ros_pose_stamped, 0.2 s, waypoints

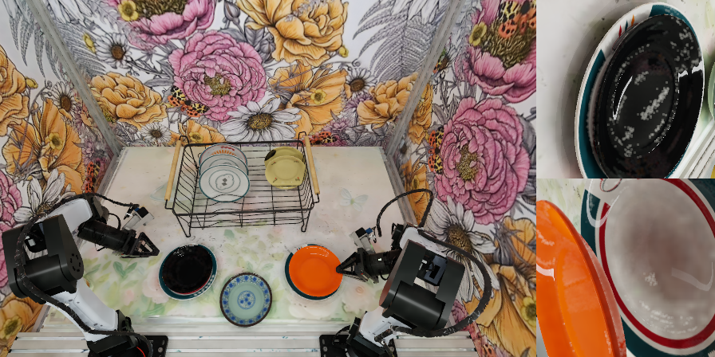R 186 -275 82, 10 79 -61, -6 -61 -79, 4. L 240 283 82, -7 -74 -67, -25 -64 73, 70. Camera -128 -66 882, 63 0 -77, 0 -100 0
right_pose: {position: {x: 0.1864, y: -0.2746, z: 0.0821}, orientation: {x: -0.895, y: 0.047, z: -0.031, w: 0.442}}
right_gripper: {position: 0.0037}
left_pose: {position: {x: 0.2400, y: 0.2834, z: 0.0820}, orientation: {x: 0.905, y: -0.131, z: 0.019, w: 0.404}}
left_gripper: {position: 0.0696}

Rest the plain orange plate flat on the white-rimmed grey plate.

right_pose: {position: {x: 0.1785, y: -0.2688, z: 0.0805}, orientation: {x: -0.888, y: 0.049, z: -0.021, w: 0.457}}
right_gripper: {position: 0.0000}
left_pose: {position: {x: 0.2401, y: 0.2833, z: 0.0821}, orientation: {x: 0.905, y: -0.131, z: 0.020, w: 0.404}}
left_gripper: {position: 0.0703}
